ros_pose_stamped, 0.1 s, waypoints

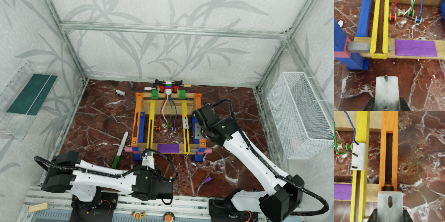R 275 -162 214, 52 3 -86, 7 -100 0, 26. L 134 60 129, 75 0 -67, 6 -100 6, 26. Camera -155 -23 967, 57 3 -82, 6 -100 0
right_pose: {position: {x: 0.2755, y: -0.1623, z: 0.2138}, orientation: {x: -0.963, y: -0.032, z: -0.269, w: 0.009}}
right_gripper: {position: 0.0255}
left_pose: {position: {x: 0.1335, y: 0.0600, z: 0.1291}, orientation: {x: 0.912, y: 0.039, z: 0.408, w: 0.016}}
left_gripper: {position: 0.0262}

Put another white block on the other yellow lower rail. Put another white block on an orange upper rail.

right_pose: {position: {x: 0.2755, y: -0.1623, z: 0.2138}, orientation: {x: -0.962, y: -0.031, z: -0.271, w: 0.010}}
right_gripper: {position: 0.0000}
left_pose: {position: {x: 0.1495, y: 0.0704, z: 0.1338}, orientation: {x: 0.907, y: 0.022, z: 0.419, w: -0.017}}
left_gripper: {position: 0.0000}
